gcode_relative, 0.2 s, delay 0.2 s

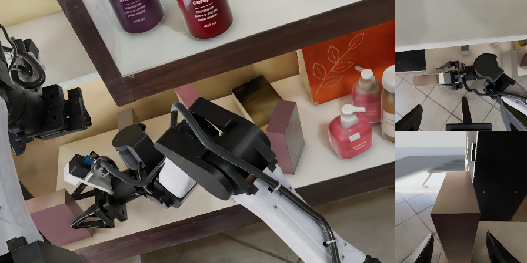R 293 305 71, -12 98 -18, 99 12 -1, 62. L 273 224 310, 48 -1 -88, 2 -100 2, 92. Camera -298 -117 850, 67 16 -73, -6 -96 -27

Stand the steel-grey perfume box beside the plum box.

T1 G91 G1 X0.3 Y-54.6 Z12.0 A-2.3 B-6.5 C-5.6 S62.6
T2 G91 G1 X0.6 Y-2.9 Z-20.6 A0.9 B-4.8 C0.4 S79.8
